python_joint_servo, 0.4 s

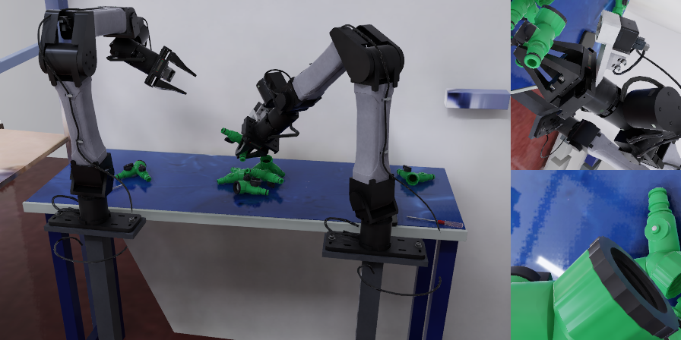R joints 44 94 54 -7 -15 33, 269 23 105, 27 65 -71, 38 -75 -54, 21. L joints -1 80 77 -71 60 -38, 266 162 283, 12 -86 -49, 41 -41 82, 48. Camera -1010 -241 610, 91 16 -39, 18 -98 0
right.servo_j([0.775, 1.645, 0.942, -0.117, -0.263, 0.578])
right.gripper.move(0.021)
left.servo_j([-0.018, 1.404, 1.352, -1.242, 1.053, -0.657])
left.gripper.move(0.048)

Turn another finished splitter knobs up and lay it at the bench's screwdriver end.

right.servo_j([0.631, 1.696, 0.661, 0.881, -0.649, 0.524])
right.gripper.move(0.000)
left.servo_j([-0.031, 1.410, 1.342, -1.216, 1.114, -0.684])
left.gripper.move(0.047)
